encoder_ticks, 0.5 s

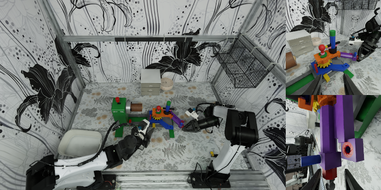R joints -10 108 60 -70 -59 -45, 260 -206 90, -8 89 -45, 28 -42 -86, 42. L joints -66 60 26 23 -24 -7, 211 21 218, 76 -63 -17, -64 -77 1, 35. Camera -125 60 884, 64 -1 -77, -1 -100 0
1934,3281,2735,1255,1372,1537,42,1302,2734,2340,2308,1771,1970,35

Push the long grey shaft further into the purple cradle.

1939,3253,2731,1283,1372,1543,42,1302,2734,2340,2308,1772,1970,35
